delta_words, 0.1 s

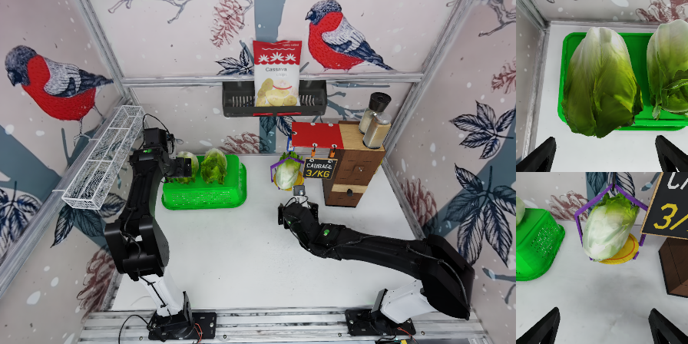R 120 712 462, -8 44 89, 100 -1 9, 86. L -309 660 584, -4 83 56, 100 0 6, 91. Camera 884, -1 75 66, 100 1 0

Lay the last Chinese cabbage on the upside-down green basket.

R right 0 tipaway 0 open 1 L up 5 near 17 tipnear 1 cw 1 open 1
